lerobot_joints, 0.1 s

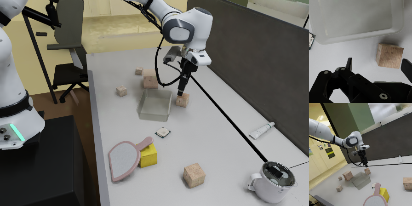R joints 33 48 -34 -95 36 125 19, 641 49 104, -14 6 -99, 60 80 -4, 87. Camera 283 -641 607, 25 76 -60, 95 -31 1
{"j1.pos": 32.6, "j2.pos": 48.3, "j3.pos": -34.4, "j4.pos": -94.9, "j5.pos": 35.6, "j6.pos": 124.6, "j7.pos": 18.5, "grip.pos": 99}

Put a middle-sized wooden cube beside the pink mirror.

{"j1.pos": 35.8, "j2.pos": 49.8, "j3.pos": -34.4, "j4.pos": -96.8, "j5.pos": 37.4, "j6.pos": 132.9, "j7.pos": 22.1, "grip.pos": 100}
